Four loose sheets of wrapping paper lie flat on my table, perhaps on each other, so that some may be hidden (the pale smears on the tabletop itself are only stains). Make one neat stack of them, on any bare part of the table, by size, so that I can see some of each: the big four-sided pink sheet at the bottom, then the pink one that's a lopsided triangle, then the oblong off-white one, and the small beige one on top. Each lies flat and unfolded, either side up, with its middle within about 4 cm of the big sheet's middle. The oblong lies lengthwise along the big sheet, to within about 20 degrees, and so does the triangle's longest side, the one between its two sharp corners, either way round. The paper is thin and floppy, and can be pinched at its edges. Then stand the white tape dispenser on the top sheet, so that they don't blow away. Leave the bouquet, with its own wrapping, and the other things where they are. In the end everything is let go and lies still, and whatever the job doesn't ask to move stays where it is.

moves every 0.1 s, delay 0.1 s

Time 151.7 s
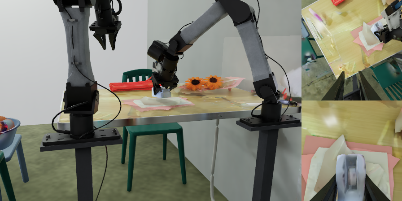C513 R511558535481583552592497539051 L460509501507592539598500481032

R501492502508505506490
R501492503507504505490
R500492502507503504490
R500491502506503504490
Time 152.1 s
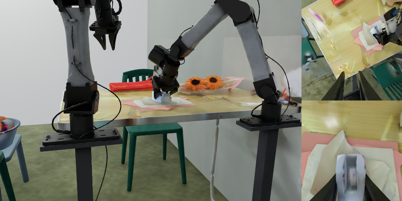C513 R511562534479582554592499538051 L460509501507592539598500481032

R500493502506503503490
R500495502505503503490
R501498502504503502490
R501500502504502502490
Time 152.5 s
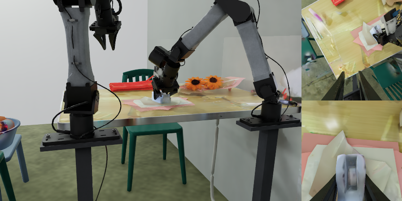C513 R511562534478580555593499537051 L460509501507592539598500481032

R501503502504502502490
R502503501503502501490
R503503500502502500490
R503502500502502500490
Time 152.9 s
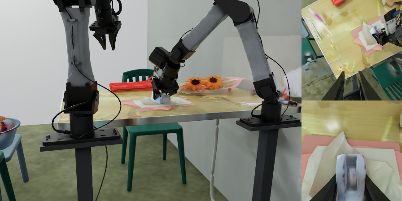C513 R511562535477579557593500537051 L460509501507592539598500481032

R503502500
R503502500
R503502500502502500490
R503502500
R503502500
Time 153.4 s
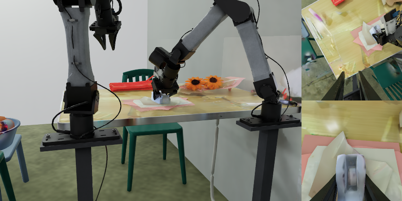C513 R510563535477578558593500537051 L460509501507592539598500481032

R503502500
R503502500
R503501499
R502501499
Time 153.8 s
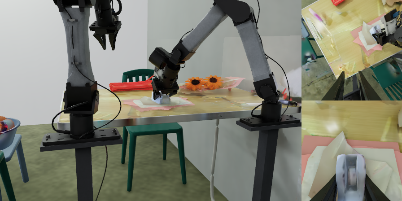C513 R511563535477578559593500536051 L460509501507592539598500481032

R502501499
R502501499
R502501499
R501501499
R501501499
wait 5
R501500499500500499534
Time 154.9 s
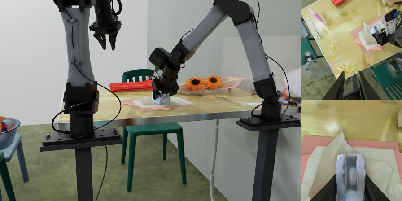C513 R511563535478578559594500535051 L460509501507592539598500481032

R501500500500500500534
R501484498501500500526
R495466496501499503500
R496449494501498504500
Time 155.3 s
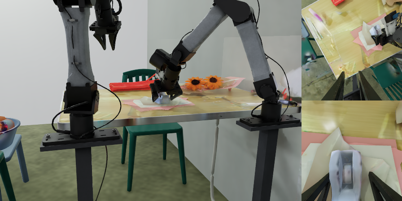C513 R514564533482580558594496535083 L460509501507592539598500481032

R492435495502497506500
R487422500503490509500
R486416502503484511500
R488416500501478509500
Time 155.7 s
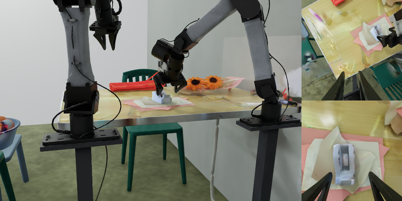C513 R517553529484583553592493539083 L460509501507592539598500481032

R492419500500475507500
R493420500500473507500
R493420498500472507500
R494420497500471507500
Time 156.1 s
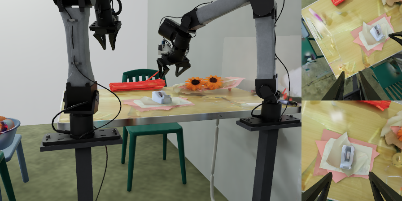C513 R520536527475586544582495557083 L460509501507592539598500481032

R494419497501470508500
R492436498503477509500
R489453499504484510500
R490468498504490509500
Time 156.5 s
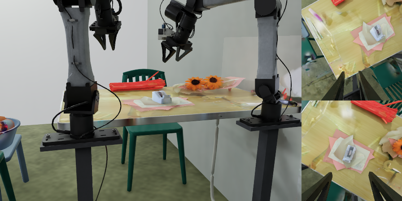C513 R520521527466588533568498573083 L460509501507592539598500481032

R493473500504494508500
R494472502504496508500
R494472503504497508500
R495474503504498507500
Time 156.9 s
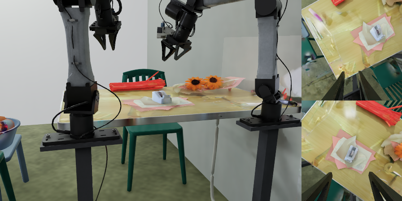C513 R519519526463588531564500577083 L460509501507592539598500481032

R497481501503499505500
R499491501502500503500
hold
R499501501
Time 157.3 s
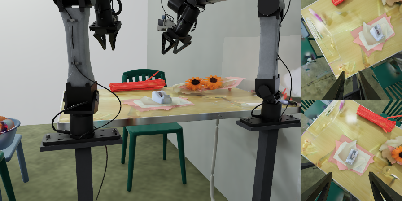C513 R518513526458584533563501578083 L460509501507592539598500481032

R500503500
R500503500
R500502500
R501503500
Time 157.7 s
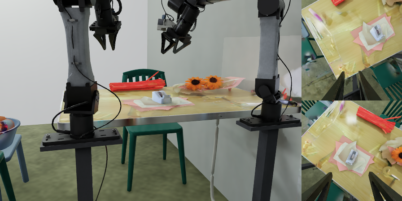C513 R518513527457584534563501578083 L460509501507592539598500481032

R501503500
R501503500
R501503500
R501503500
R501503500
R501502500
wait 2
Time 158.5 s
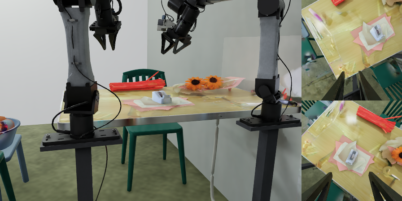C513 R518513527458584534563501578083 L460509501507592539598500481032

hold
hold
hold
hold
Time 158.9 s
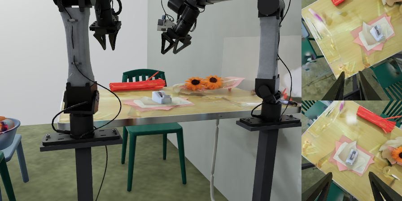C513 R518513527458584534563501578083 L460509501507592539598500481032

hold
hold
hold
hold
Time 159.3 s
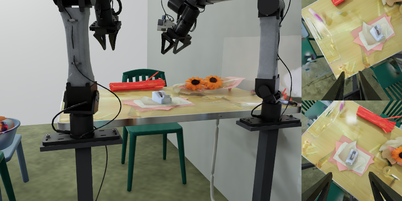C513 R518513527458584534563501578083 L460509501507592539598500481032

hold
hold
hold
hold
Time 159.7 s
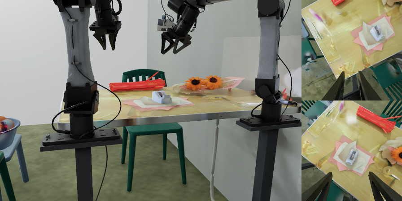C513 R518513527458584534563501578083 L460509501507592539598500481032

done
